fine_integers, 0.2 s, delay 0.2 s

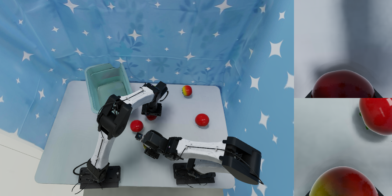R 132 -20 30, 35 37 -86, 86 -50 14, 62. L 309 -40 22, 0 0 -100, -18 -98 0, 62. Camera -121 -13 915, 52 0 -85, -4 -100 -2
13240,-1972,2972,-24826,-14958,-7744,6221,30916,-4034,2247,31247,-2838,18,6220

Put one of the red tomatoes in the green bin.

13143,-1965,3390,-24813,-14946,-7776,5577,30986,-4298,7374,31068,-2559,544,5680
